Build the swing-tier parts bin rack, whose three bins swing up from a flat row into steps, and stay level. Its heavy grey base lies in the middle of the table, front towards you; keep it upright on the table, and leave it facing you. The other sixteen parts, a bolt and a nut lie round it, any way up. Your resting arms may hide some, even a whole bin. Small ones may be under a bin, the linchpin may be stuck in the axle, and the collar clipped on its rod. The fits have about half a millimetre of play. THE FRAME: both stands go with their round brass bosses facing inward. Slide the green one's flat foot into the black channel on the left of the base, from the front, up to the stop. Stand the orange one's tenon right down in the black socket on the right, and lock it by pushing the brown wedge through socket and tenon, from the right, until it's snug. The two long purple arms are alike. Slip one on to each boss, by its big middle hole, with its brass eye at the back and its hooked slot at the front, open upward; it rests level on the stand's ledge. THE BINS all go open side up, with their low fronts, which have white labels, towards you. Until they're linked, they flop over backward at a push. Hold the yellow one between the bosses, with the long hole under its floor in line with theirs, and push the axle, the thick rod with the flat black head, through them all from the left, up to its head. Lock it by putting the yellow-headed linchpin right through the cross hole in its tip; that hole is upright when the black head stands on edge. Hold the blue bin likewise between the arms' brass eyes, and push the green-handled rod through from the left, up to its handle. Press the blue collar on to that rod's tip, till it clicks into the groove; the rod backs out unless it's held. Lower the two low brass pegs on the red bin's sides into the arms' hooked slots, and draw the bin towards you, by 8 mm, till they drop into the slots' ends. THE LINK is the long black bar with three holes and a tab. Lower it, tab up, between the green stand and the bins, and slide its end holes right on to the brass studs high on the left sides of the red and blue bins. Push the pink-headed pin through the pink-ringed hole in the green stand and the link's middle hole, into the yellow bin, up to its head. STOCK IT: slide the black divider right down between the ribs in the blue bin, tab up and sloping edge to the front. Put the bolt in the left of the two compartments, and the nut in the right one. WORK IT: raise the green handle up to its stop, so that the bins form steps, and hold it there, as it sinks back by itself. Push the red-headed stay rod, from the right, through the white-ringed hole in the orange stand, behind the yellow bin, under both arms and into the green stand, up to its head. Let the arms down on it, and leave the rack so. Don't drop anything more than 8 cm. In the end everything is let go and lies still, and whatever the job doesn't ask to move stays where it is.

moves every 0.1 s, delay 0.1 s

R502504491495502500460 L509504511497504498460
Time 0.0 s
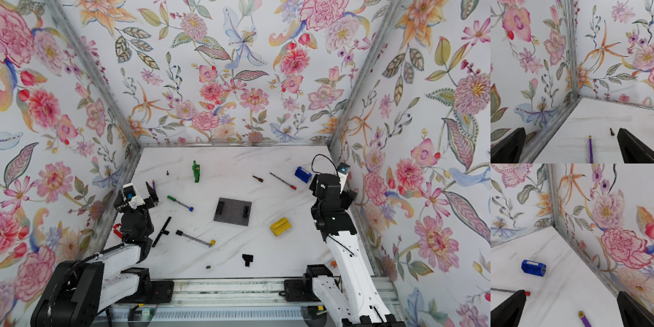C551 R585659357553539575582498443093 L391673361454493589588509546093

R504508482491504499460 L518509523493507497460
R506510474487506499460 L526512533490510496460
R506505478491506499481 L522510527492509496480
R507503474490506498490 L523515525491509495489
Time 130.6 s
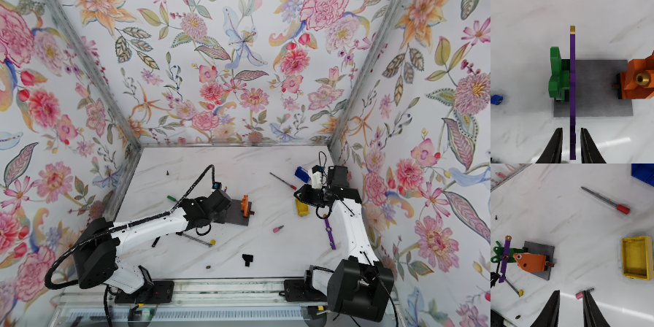C551 R554683358457576549587550499024 L473699349512583554598498481019

hold
hold
R510509501498500496516 L502487499500499499500
R520517502495501492516 L506472497500499496500
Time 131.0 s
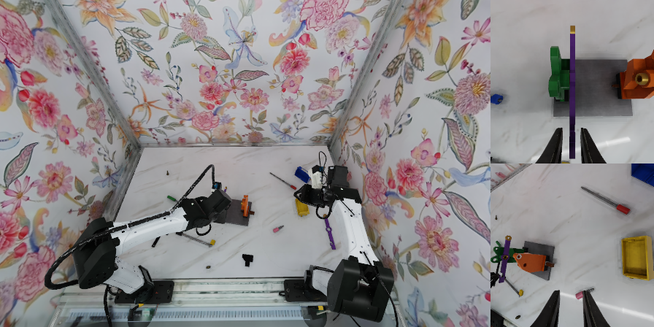C551 R554683358457576549587550499028 L473698349512583554598497482019

R529524502493501488509 L509460495501499494500
R522518501495500490500 L505469494500499495500
R522517498494499489500 L506470493499499493500
R524518497493499488500 L508471493497498492500
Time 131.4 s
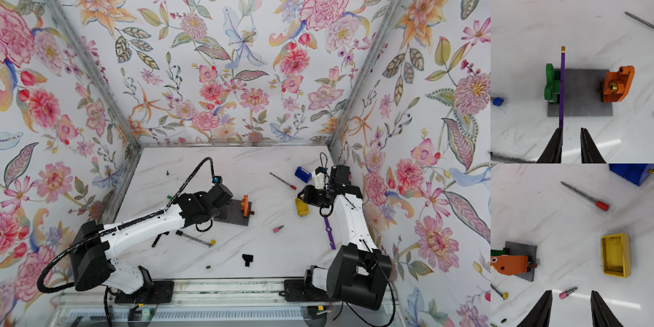C551 R561689359464582545590542494040 L476687349517581556598492483019

R530523496491499486500 L513466492497498489500
R532526493490498486500 L516460491497499486510
R532526490489497486500 L514460488496499486510
R531525490489496486500 L512460487496499486506
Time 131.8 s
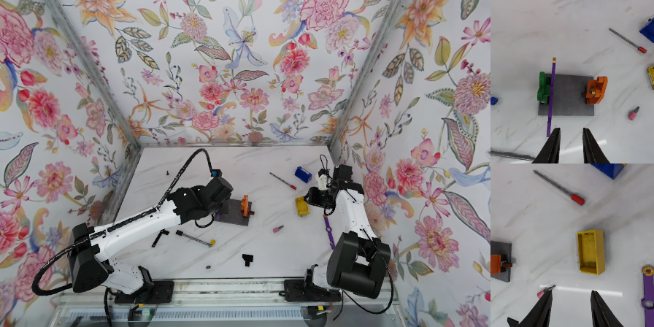C551 R569694359473588539594532492040 L480677349522579557597483485024

R531524488488495486500 L511459486495499485500
R531523486487495487500 L510459484495500485500
R531522484486495488500 L509459484495500485500
R530522482486494489500 L507459482495501485500
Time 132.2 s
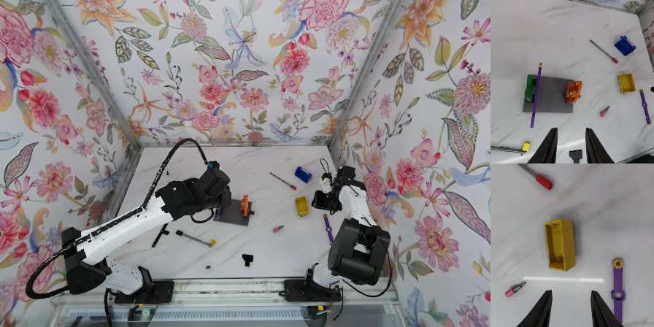C551 R579702357484595528598519491040 L484663347533576557594469487029

R527521481485494490500 L505461481494501486500
R524519481486494491500 L504464482494501487500
R518514484489495493500 L503473484495501490500
R514515485490495494500 L502487488496501494500
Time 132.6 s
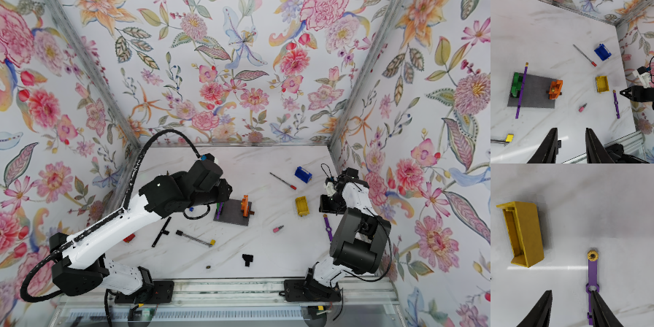C551 R588708353493599516599508493040 L486649343543571556589455489029

R511516486491496496500 L501498491496502497500
R509517487492496497500 L502501494497502498500
R508516488493497497500 L502500496498502498500
R505514489494497498500 L502499497
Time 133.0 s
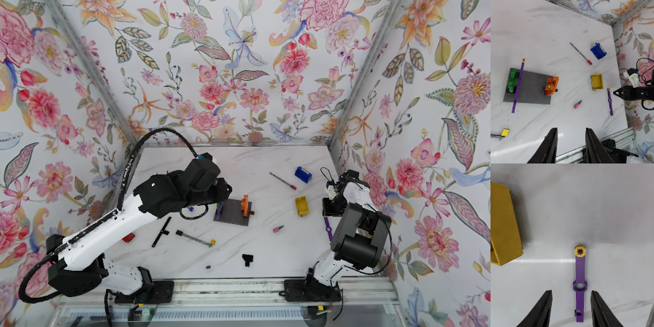C551 R593712351498600508600502497040 L486646341546571554587451491029

R503515489494498499500 L502499497
R503516488494498499500 L502499497
R502516487494498499500 L502499497
R502515487494498499500 L502499497
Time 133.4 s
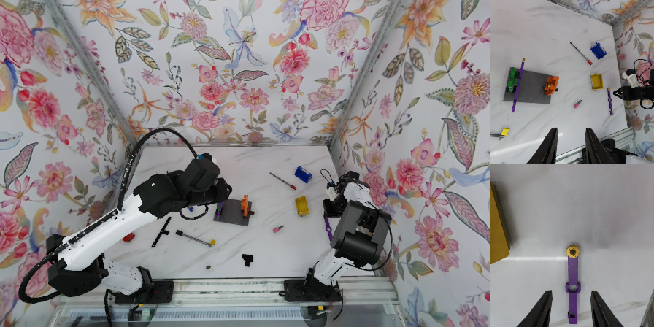C551 R595714350500600506600500498040 L486646341546571554587451491029

R501513488494499500500 L502499498
R499511490495499500500 L502499498
R498509490495499501500 L501499498
R497507491496499501500 L501499498
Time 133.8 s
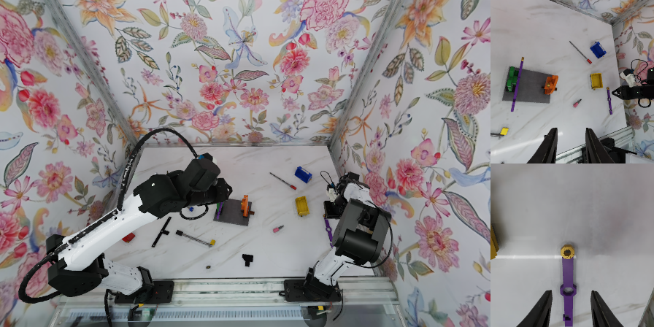C551 R597716349502600504600498499040 L486646341546571553586451491029

R496507491496499501500 L501499498
R496506491496500501500 L501499498
R496506491496500501500 L501499498
R496506491496500501500
R496506491496500501500
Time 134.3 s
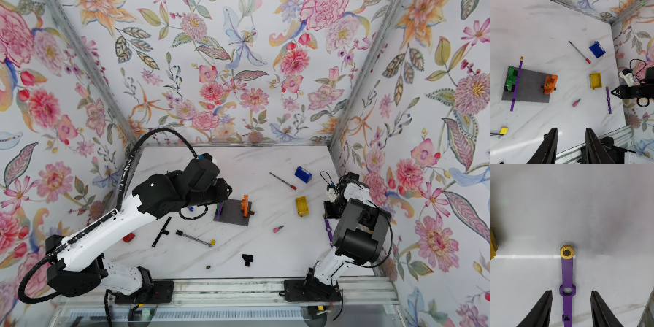C551 R597716349502600504600498499040 L486645340547571553586450491029

R496506491496500501500 L502502500
R496506491497500501500 L502502501
R496505493497500501500 L501502501
R497503495 L501502501
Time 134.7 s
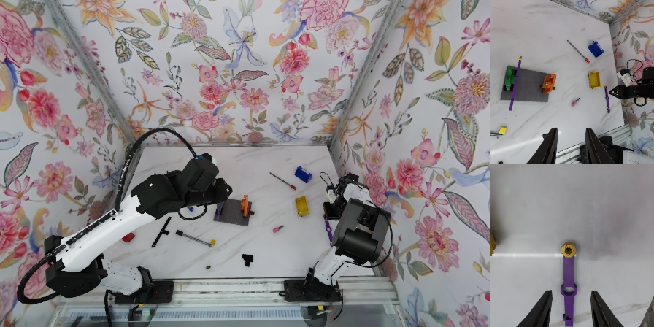C551 R596717348502600502600498499040 L486645340548570552586449490029

R499501498 L501502501
R499501498 L501502501
R498501498 L501502501
R498501498 L501502502
R498501498 L501502501
R498501498 L501502501
R498501498 L501502502
R498501498 L501502502
L501502501
L501502502
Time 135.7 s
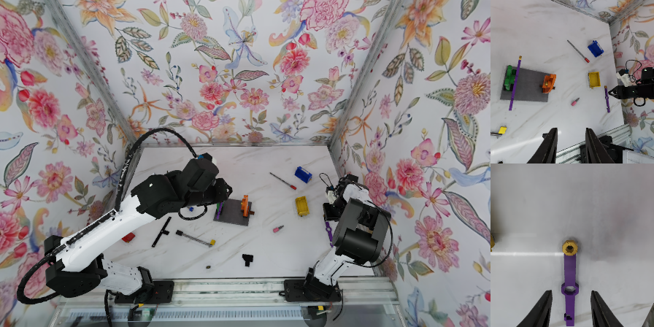C551 R596718347501600501600499499040 L486645340548570552586449490029

L501502502
L501502502
L501502502
R499506499 L501502502
R498512500 L501502501
R498514500 L500502501
R501513504 L500503501
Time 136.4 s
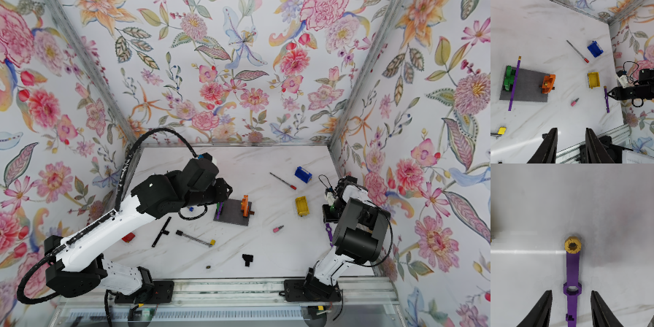C551 R595720346500600499600500500040 L486645340548570552585449490029

R502510507 L500503501
R503508508503500499500 L500503501
R503509507
R502509506
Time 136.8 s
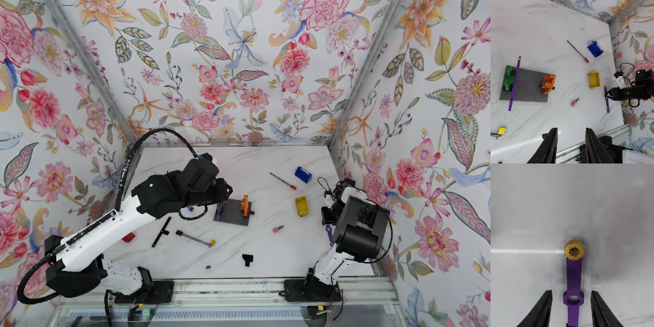C551 R595723345500600498600500499040 L486645340548570552585449490029

R502509506
R502506506
R503503507
R503501506
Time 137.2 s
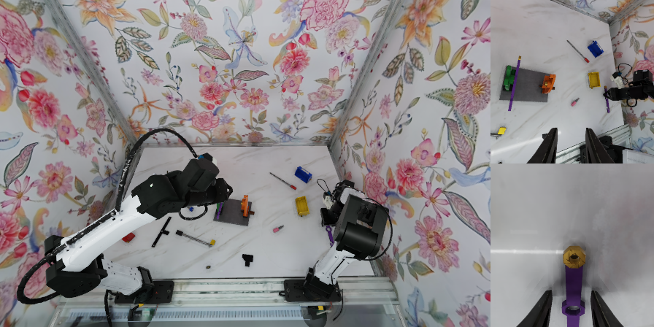C551 R595726345500600498600500499040 L487645340548570552585449490029

R502501505
R502500505
R502500504
R502500504
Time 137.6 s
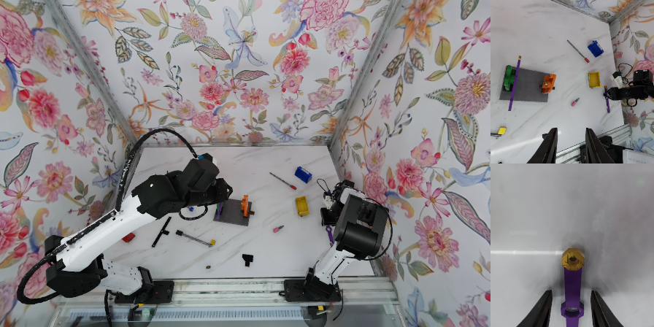C551 R595726346500600499600500499040 L487645340548570552585449490029

R502500504
R502500504
R502500504
R502500504
R501500503
R501500502
hold
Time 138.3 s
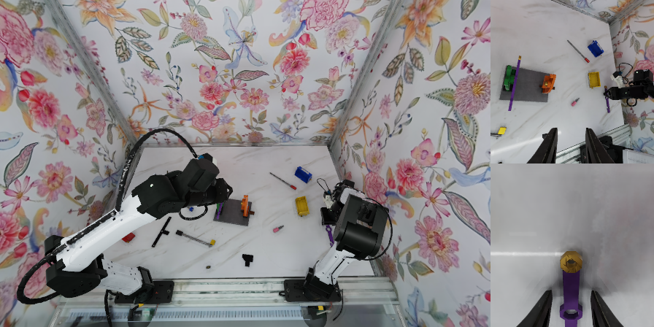C551 R595726346501600500600499499040 L487645340548570552585449490029

hold
R500500501500500500461
R500500501500500500461
R500500501500500500482
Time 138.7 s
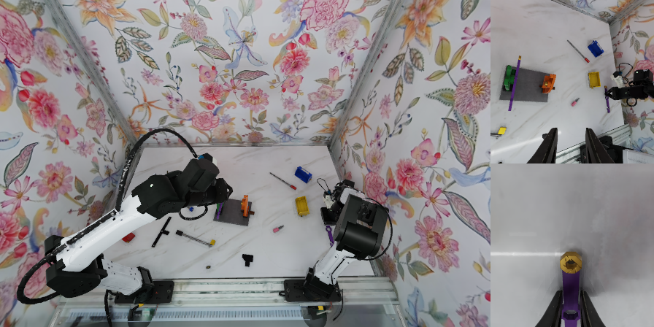C551 R595726346501600500600499499016 L487645340548570552585449490029

R500500501500500500488
R500500501500500500488
R500500501500500500488
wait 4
R496487503501500501490 L507511508
R492473505501501502490 L513521517
R489461506502502503490 L519530524
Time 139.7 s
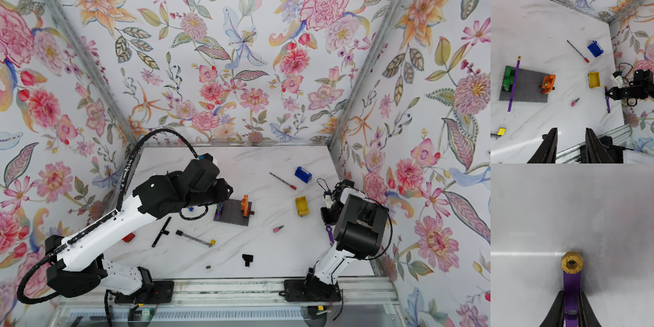C551 R595726346501600500600499499014 L487646340548570552585449490029

R490465505503502503490 L515521520
R480466505504504506490 L509507513
R470469507503506510490 L504494506502500497500
R462467511504507512490 L501491503502499497500
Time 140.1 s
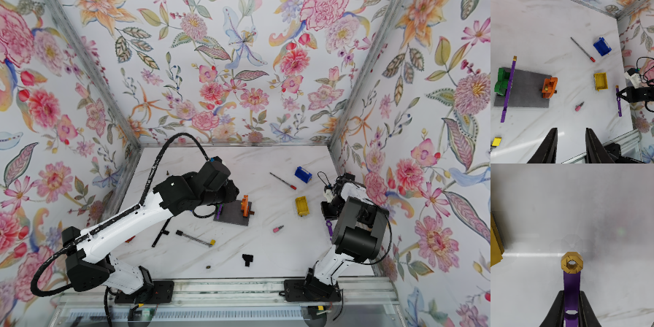C551 R592718349499600501600501498014 L491655345546572551587452490029

R459463512505509513490 L500493502
R458462510504510513490 L499494502
R457462508503510514490 L499494502
R456462506502510515490 L499494502
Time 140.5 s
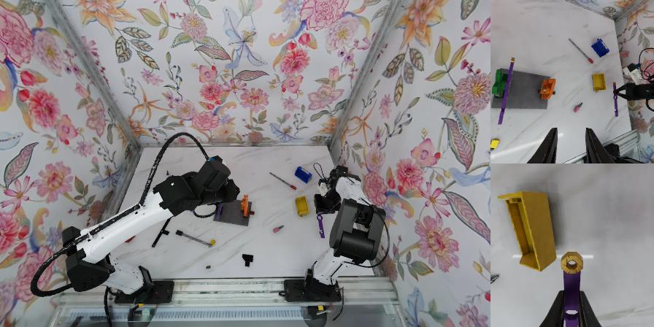C551 R583711353490599503599510493014 L492655346547572552587451490029

R456462503502510515490 L499494502
R456461502501510515490 L499494502
R456462506503509515490 L499494502
R456465511505507516490 L499494502
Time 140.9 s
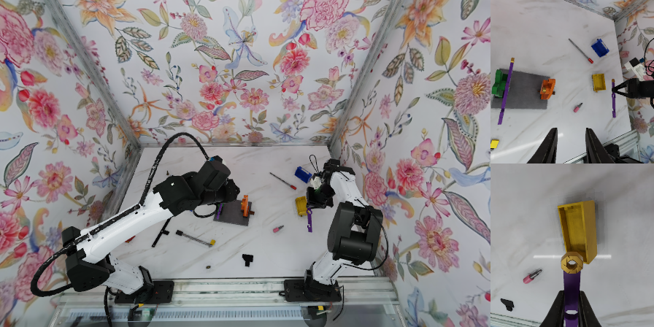C551 R569702356477597505596523485014 L492655346547572552587451490029

R457467513506506516490 L499494502
R457468517508505516490 L499494502
R457467521509503516490 L499494502
R457468523510502516490 L499495502
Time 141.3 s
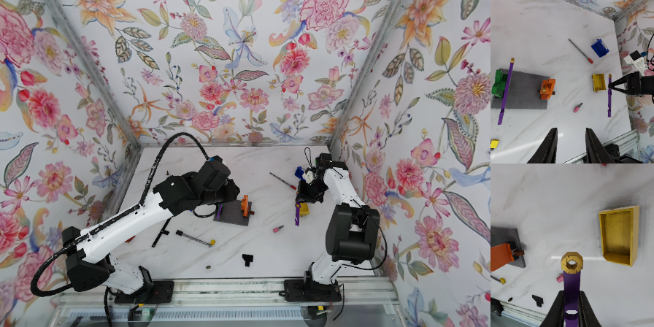C551 R558697359467594508592534482014 L492655346547572552587451490029

R456467524511501516490 L499495501
R456468523511501517490 L499495501
R456469522510500517490 L499495501
R456467520509499518490 L499495501
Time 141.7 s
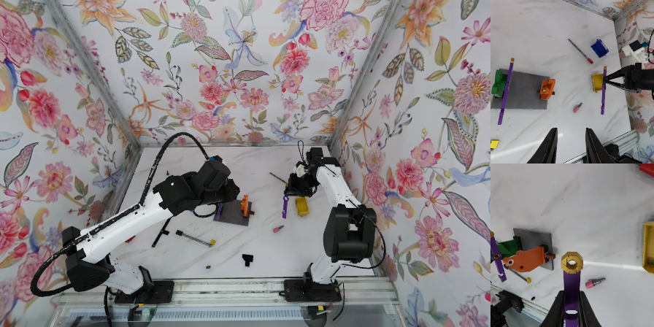C551 R544691365454588514586548484014 L492655346547572552586451490029

R455466519509498518490 L499495501
R455466517508497518490 L499496501
R454466514507496518490 L498497501
R454465512506496519490 L498498501
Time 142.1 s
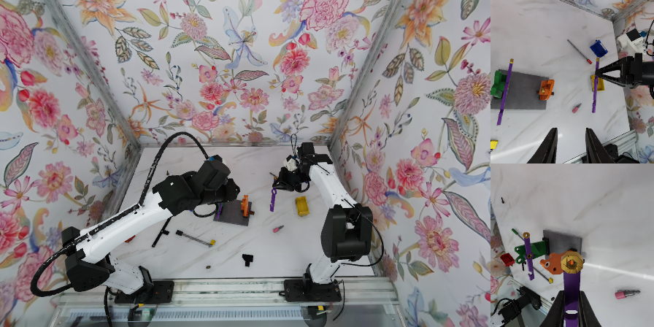C551 R531684369442580517579560488014 L492654346547571552586450490029

R454464510506496519490 L498498501
R454462506505495519490 L499498500
R455461504505494519490 L499498500
R458461503505493519490 L499498500
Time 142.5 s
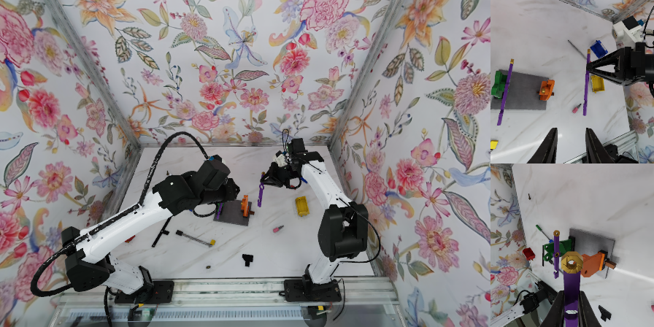C551 R517678371431571515571570492014 L492654346547571552586450490029

R469468503505495515490 L499498500
R473471501504495514490 L499498500
R476472500504495512490 L499498500
R477472499504495512490
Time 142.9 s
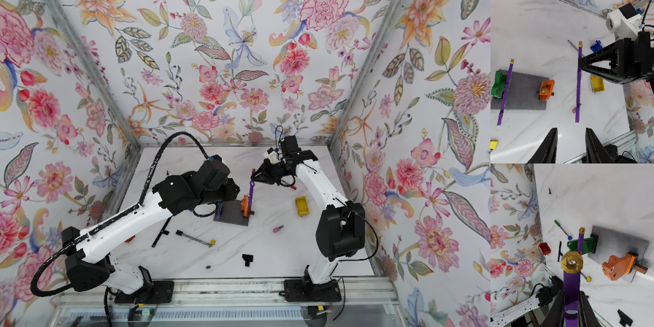C551 R508672370423563512563578495014 L492654346547571552586450490029

R479473499505495511490
R483475499504496510490
R485477500505496509490
R486477500505496508490
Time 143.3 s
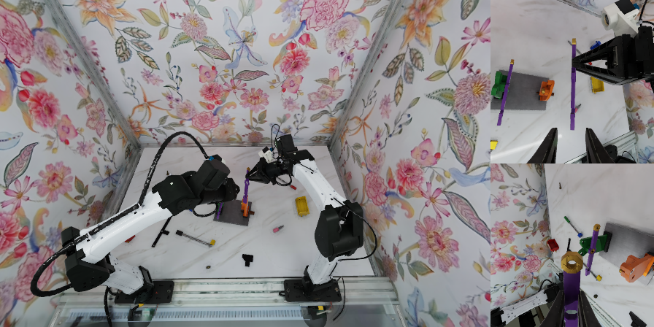C551 R503670369419559510558581496014 L492654346547571553586450490029

R487478500505496508490
R487478500505496508490
R488479500505496508490
R490481501505497507490
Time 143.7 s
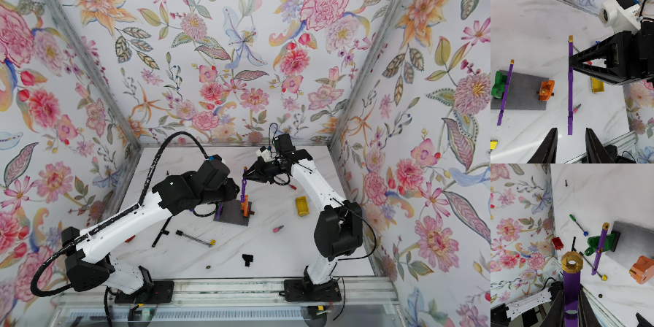C551 R500667369417556508556583497014 L492654346547571553586450490029

R492482501505497506490
R494483501505497505490
R495484501505497505490
R495484501505498505490
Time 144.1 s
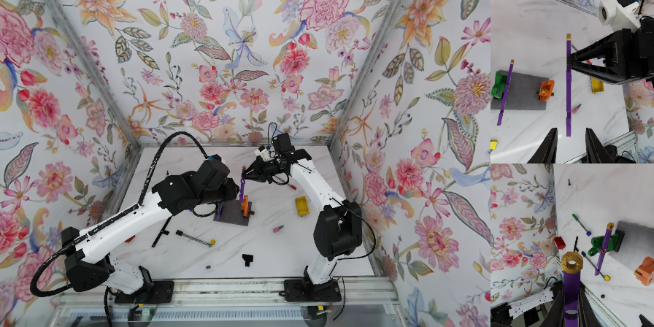C551 R499667369416554508554584497014 L492653346547571553586450490029

R496485500505498505490
R496486500505498505490
R496486500505497505490
R496486499505497505490
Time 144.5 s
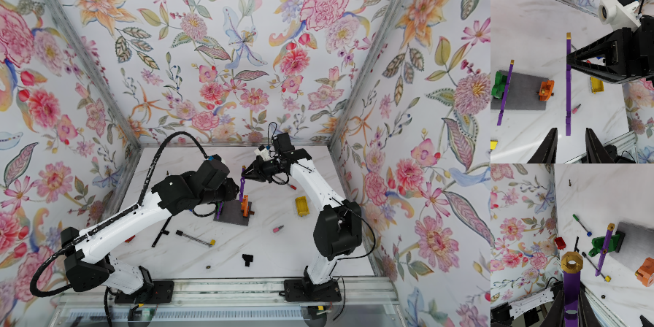C551 R499666369416554508554584497014 L492653346547571553586450490029

R496486499505497504490
R496486499505497504490
R496486500505498504490
R496486500505498504490
R496486500505498504490
R496486500505497504490
R496486500505498504490
R497487500505498504490
R497488499504498504490
R497488499504498504490
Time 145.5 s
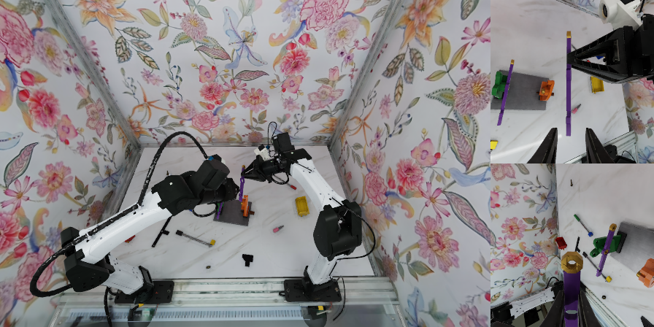C551 R499666369416553508553585498014 L492653346547571553586450490029

R497489499504498503490
R498489499504498503490
R498489499504498503490
R498489499504498503490
R498489499504498503490
R498489499504498503490
R498489499504498503490
R498490500504499502490
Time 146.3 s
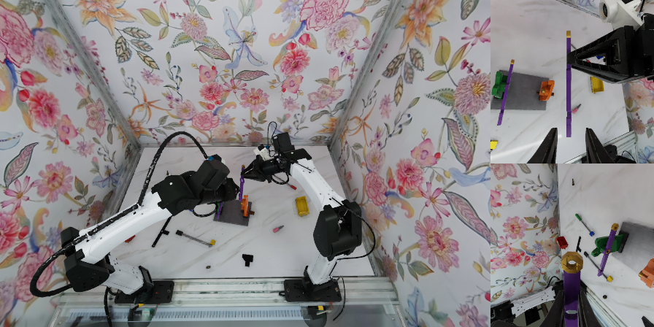C551 R498665369415552507552585499014 L492653346547571553586450490029

R499492500504499502490
R500493500503499501490
R500493499503499501490
R500494499
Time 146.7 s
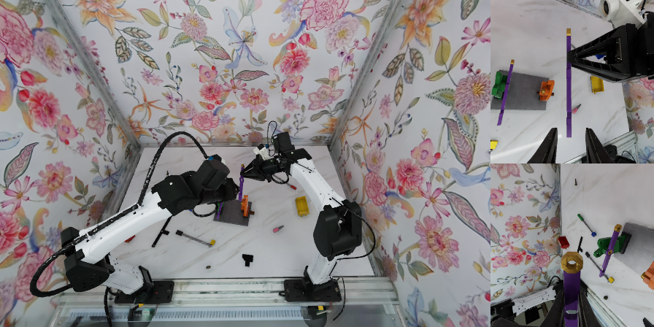C551 R498664369414551507551586500014 L492653346547571553586450490029

R500495499
R500495499
R500495499 L502504503
R500495499 L505508506499500500500
R500495499 L507511509498500500500
R500495499 L510514511
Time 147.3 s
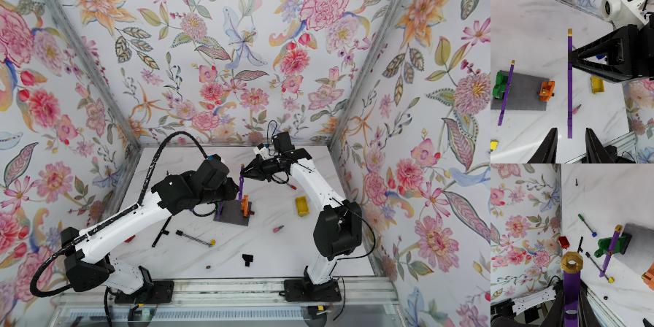C551 R498664369414551507551586501014 L491653347547571553586450491029

R500496499 L514519511
R500496499 L516520510497501500500
R500496499 L516519509498502499500
R500497499 L513516506
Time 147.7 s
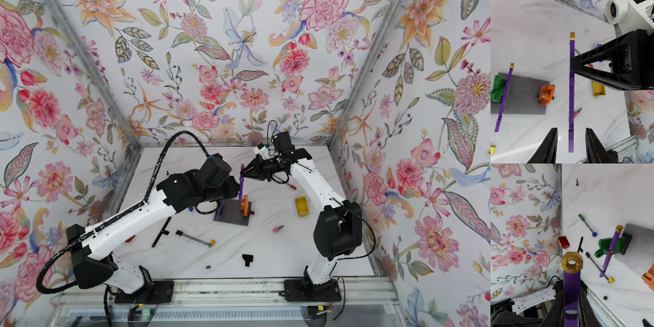C551 R498664369414551507551586501014 L492655349546571553586450492029

R500497500 L511516505
R500497499 L511519505497502501500
R500497499 L511522505497502502500
R500497499 L511524506497502502500
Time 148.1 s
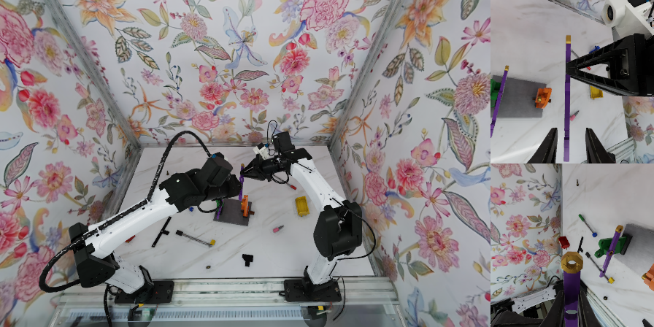C551 R498664369414551507551586502014 L494656351547570554585448492029

R500497499 L511522505497502501500
R500497499 L509519504498502501500
R500497499 L508518502497502501500
R500497499 L507517501497502502500
